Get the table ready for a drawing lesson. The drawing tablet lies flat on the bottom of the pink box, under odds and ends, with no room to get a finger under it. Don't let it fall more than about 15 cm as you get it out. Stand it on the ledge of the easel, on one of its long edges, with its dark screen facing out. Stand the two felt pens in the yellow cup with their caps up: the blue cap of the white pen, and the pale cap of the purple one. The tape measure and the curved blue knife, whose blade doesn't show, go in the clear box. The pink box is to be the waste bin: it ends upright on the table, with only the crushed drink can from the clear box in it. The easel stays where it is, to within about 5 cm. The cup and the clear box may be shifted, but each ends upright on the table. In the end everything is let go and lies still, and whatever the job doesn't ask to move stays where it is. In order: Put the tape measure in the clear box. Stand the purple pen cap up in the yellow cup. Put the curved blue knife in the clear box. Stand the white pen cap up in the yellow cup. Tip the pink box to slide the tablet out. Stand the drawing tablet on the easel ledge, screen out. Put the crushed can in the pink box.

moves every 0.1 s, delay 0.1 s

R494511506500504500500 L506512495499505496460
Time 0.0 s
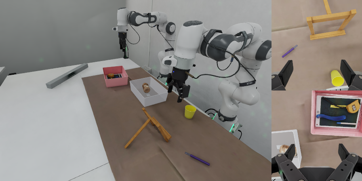C532 R469596575495600496469503595088e578549630 L549604394494600500468498595087e660552444

R487522512500508501500 L511525490499509492460
R481533518500512502500 L516536485498513489460
R478539521501513502500 L518542481498515487470
R478541523501514502500 L519543481497515486486
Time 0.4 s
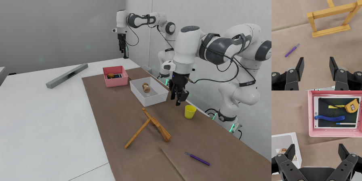C532 R466601577494600495475503597088e577549630 L552611392500600500476500597048e659553443

R478540524502514502500 L520542481497515486492
R478539524502515503500 L520540482497516486500
R478538524502515503500 L521539482497516487500
R479538523501514503500 L521538482497516487500
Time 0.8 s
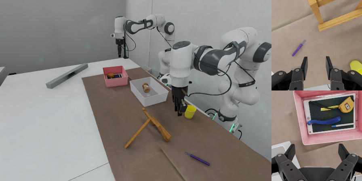C532 R460613583492600497488502599088e576550630 L557624386514599497492504600037e655554441

R479538523501514503500 L521538481497516487500
R478538524502514503500 L520538480497516487500
R478538524502515503500 L518539480497516487500
R478538523502515503500 L517540480497516488500
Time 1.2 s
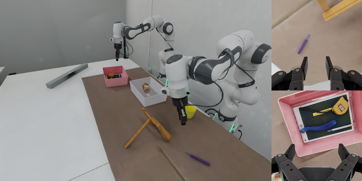C532 R454624590490600499501501600088e573550630 L563636382527596492508506599037e652556439

R477538523502514502500 L516541479497516488500
R477538523502514502500 L516541480497517488500
R477538524502514503500 L517541480497517488500
R476538524502514503500 L517540480497517488500
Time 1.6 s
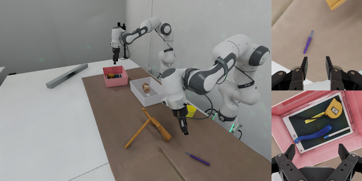C532 R448636596489599501515500599088e568552629 L569648376537592485525505597037e648558437

R477538524501514503500 L517540480497517488500
R477537523501514503500 L516538481497516488500
R477537524502514503500 L515537482497516489500
R477537523502515503500 L513532483497514490500
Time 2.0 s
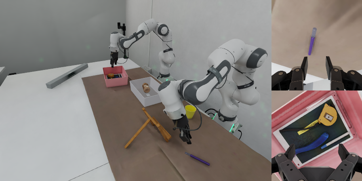C532 R441647602488599503528500596088e562554628 L574660371546586477540503592037e645560435

R477537523502515503500 L511528485497513491500
R483526517501510502500 L507518489498509494500
R484524516501509502500 L504513491498507496500
R484521515501509502500 L503509492498506497500
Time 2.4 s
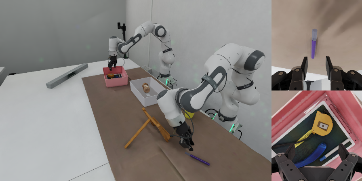C532 R436657608487599506540500592088e556556627 L578669368551581471549500587037e642562433

R484519514501509503500 L502507492498506497500
R486514511501507502500 L502505493498505498500
R487513510501506502500 L501504494498504499500
R487511509501506502500 L500503495498504499500
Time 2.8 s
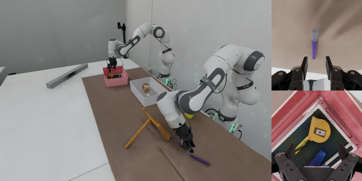C532 R434663611487599507546500589088e553558626 L579671367552580469552499585037e641562433

R486510508501506502500 L499503495498504499500
R486509508501505502500 L499502496498503499500
R486508508501504502500 L499502496499503500500
R486508508501504502500 L499502496499503500500
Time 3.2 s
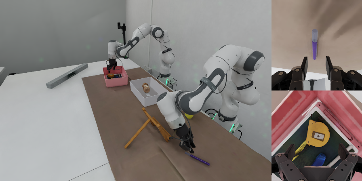C532 R432666613487599508550500587088e551559626 L579671366552579468553499585037e641562433

R487508507501504502500 L499502496499503500500
R487507507501504502500 L500502497
R488505505501504502500
R489502504501503502500
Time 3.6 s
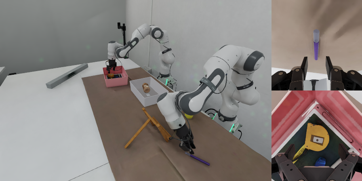C532 R431669614486599508552500586088e550560625 L579672365551579467555499584037e641562433

R490500503
R491500503
R491500503
R491500503
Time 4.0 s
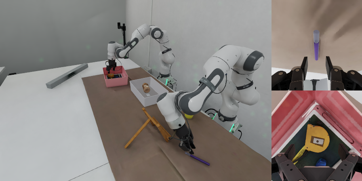C532 R431669614486599508553500585088e549560625 L579672366551579466555500583037e641562433

R492500503
R494501502
R497501501
hold
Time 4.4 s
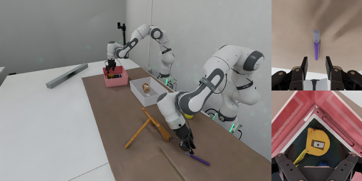C532 R429669615485598509554500584088e548561625 L579672365551579466555500583037e641562433

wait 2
R501499499
R501499499
R501499499
hold
